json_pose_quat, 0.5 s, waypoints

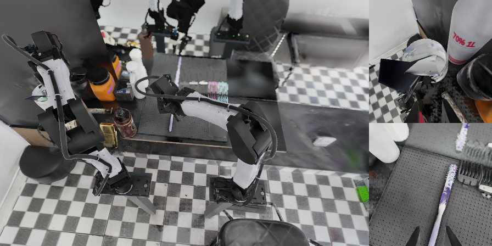R 324 77 121, 57 18 -80, 26 -96 -3, 25. L 313 515 236, 24 63 -74, 86 -49 -14, 23. Camera -166 -7 831, 49 1 -87, 6 -100 2
{"right": {"position": [0.324, 0.077, 0.121], "rotation": [0.058, -0.941, -0.121, -0.312], "gripper": 0.025}, "left": {"position": [0.313, 0.515, 0.236], "rotation": [0.234, -0.818, -0.446, -0.277], "gripper": 0.023}}

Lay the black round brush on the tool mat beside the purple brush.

{"left": {"position": [0.326, 0.533, 0.208], "rotation": [0.232, -0.820, -0.444, -0.276], "gripper": 0.024}}
